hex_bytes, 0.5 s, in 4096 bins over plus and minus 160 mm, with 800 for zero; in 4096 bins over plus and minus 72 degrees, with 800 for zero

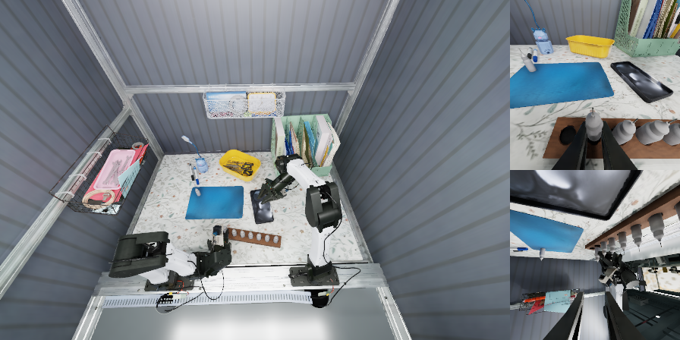R 22 729 420, -70 63 -35, 44 -2 -90, 27. L -150 838 314, 16 32 93, 99 -5 -15, 19. Camera 892, -1 77 63, 100 1 0

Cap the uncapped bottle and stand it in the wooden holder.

801809800800800800B377A27FE8128017EA82CD6A
